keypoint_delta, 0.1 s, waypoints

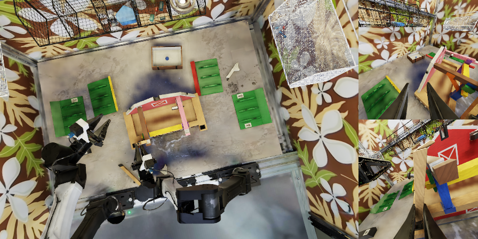R -171 754 -52, -26 2 96, 87 43 23, 13. L -282 659 54, 58 17 80, 81 -7 -58, 34. Camera 867, 0 100 8, 100 0 0

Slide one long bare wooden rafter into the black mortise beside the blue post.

R500502500509506503486495497 L499501500501500499502500500
